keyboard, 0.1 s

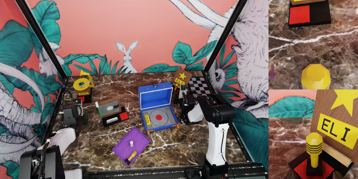R 292 773 603, -5 21 98, 100 0 5, 41. L -325 750 415, -17 68 71, 99 12 12, 11. Camera 827, -1 78 63, 100 1 0

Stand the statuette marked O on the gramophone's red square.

L> a6 f1 w14 i2 q1 x11
